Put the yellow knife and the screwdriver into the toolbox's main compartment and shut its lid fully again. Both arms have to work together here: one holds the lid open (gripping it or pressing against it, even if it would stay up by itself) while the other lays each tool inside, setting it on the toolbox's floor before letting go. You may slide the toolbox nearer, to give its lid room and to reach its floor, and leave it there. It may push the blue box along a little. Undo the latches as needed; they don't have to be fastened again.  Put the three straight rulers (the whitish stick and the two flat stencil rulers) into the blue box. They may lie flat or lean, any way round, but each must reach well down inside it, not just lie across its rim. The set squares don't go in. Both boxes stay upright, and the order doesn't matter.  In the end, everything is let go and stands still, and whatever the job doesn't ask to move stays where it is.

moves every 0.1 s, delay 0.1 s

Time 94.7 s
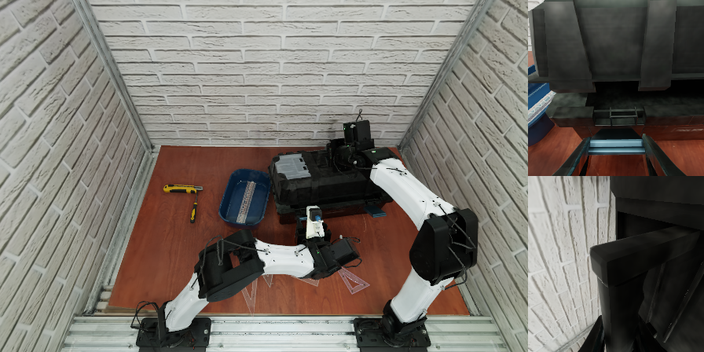C552 R558666402476565572510575435022 L538693354487528595599501513048

R497493506504500501490
R498493507504500501490
R499493507504500501490
R499493507504500501490
R498493507504500501490
R498493507504500501490
R498493507504500501490
R499496505504500501490
R499499504504500501490
R499502503504500501490
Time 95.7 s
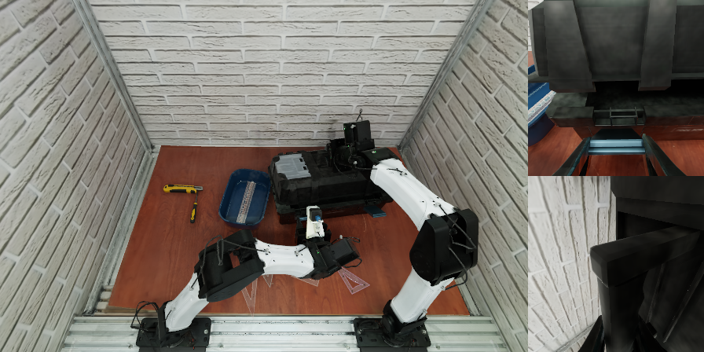C552 R558666402476565572510576435022 L538693354487528595599501513048

R499503502504500501490
R500505501503500501490
R500505501
R500506501
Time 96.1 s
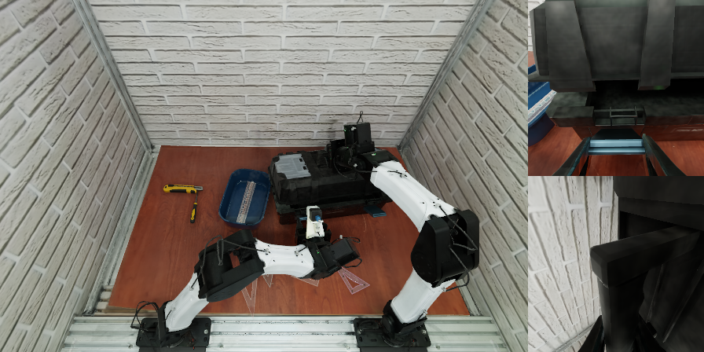C552 R558666402475563574510577437022 L538693354487528595599501513048

R499507500
R500507500
R500508500
R500509501
